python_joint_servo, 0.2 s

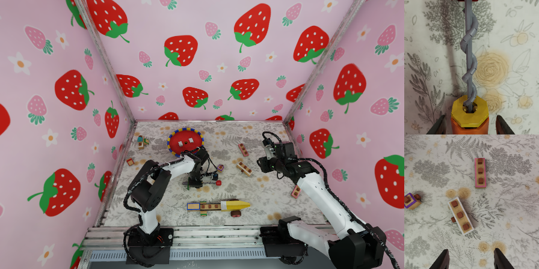R joints 12 63 52 -40 -2 -2, 297 -233 189, 61 17 -78, 27 -96 0, 43. L joints -36 105 64 -45 7 57, 252 88 32, -1 -15 -99, -100 7 0, 48. Camera -114 86 904, 63 -2 -78, -2 -100 2
right.servo_j([0.210, 1.099, 0.903, -0.691, -0.031, -0.042])
right.gripper.move(0.043)
left.servo_j([-0.630, 1.834, 1.116, -0.777, 0.125, 0.990])
left.gripper.move(0.048)

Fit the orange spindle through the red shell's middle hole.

right.gripper.move(0.044)
left.servo_j([-0.634, 1.833, 1.110, -0.758, 0.117, 0.990])
left.gripper.move(0.049)
